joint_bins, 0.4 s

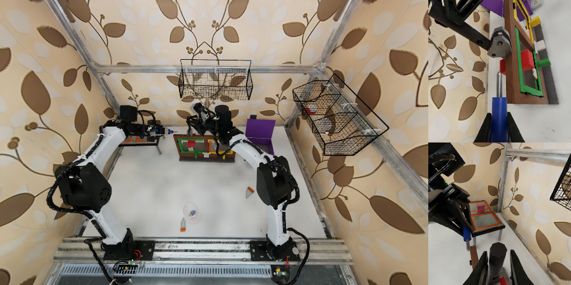R joints 27 119 102 9 -37 -13, 492 65 297, 42 90 -11, 91 -40 13, 24. L joints 0 109 100 -44 49 93, 472 182 237, 40 -75 -52, -77 4 -64, 14. Camera -55 -54 801, 63 0 -78, 0 -100 0

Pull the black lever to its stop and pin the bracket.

137 108 79 172 146 88 61 128 128 128 128 128 128 0
